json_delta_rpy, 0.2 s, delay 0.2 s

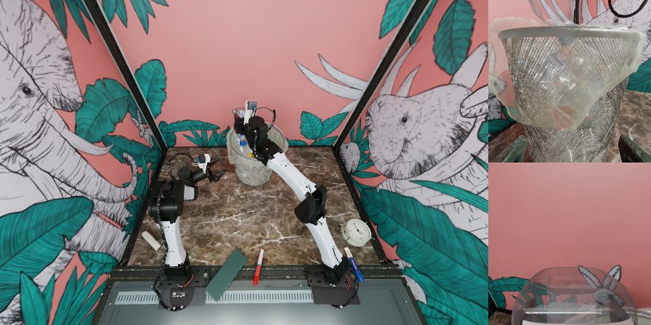R 575 62 397, 96 28 2, 28 -95 -17, 60. L 456 166 190, 43 -89 13, -90 -43 2, 78. Camera -101 61 890, 63 -1 -78, -1 -100 0

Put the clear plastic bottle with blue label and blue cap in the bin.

{"right": {"position": {"x": 1.5, "y": -0.5, "z": -4.7}, "rotation": {"roll": 0.0, "pitch": 0.7, "yaw": -0.6}, "grip": 0.60}, "left": {"grip": 0.87}}
